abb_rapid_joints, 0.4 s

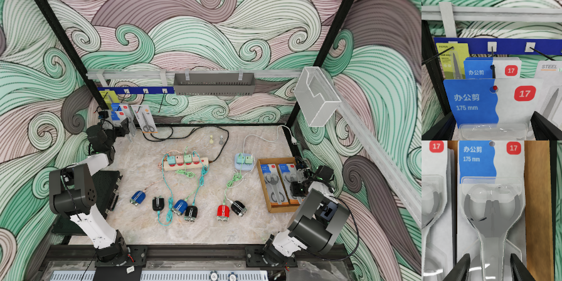R joints -40 89 47 -27 -15 -39, 277 -479 50, 44 -3 -90, 2 -100 4, 46. L joints 15 106 66 38 15 0, 550 406 255, 100 -1 -4, -1 -100 1, 84. Camera -108 -69 883, 64 1 -77, 0 -100 -1
T_ROB_R: MoveAbsJ [-40.4,88.6,47.2,-27.0,-15.0,-38.7], vmax, fine, tool0;
T_ROB_R: g_MoveTo 45.8;
T_ROB_L: MoveAbsJ [14.6,106.4,66.2,38.4,15.5,0.1], vmax, fine, tool0;
T_ROB_L: g_MoveTo 83.9;

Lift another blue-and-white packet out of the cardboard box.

T_ROB_R: MoveAbsJ [-40.4,90.2,48.0,-26.9,-15.2,-38.7], vmax, fine, tool0;
T_ROB_R: g_MoveTo 46.1;
T_ROB_L: MoveAbsJ [14.2,106.8,66.6,39.0,15.0,0.0], vmax, fine, tool0;
T_ROB_L: g_MoveTo 78.6;
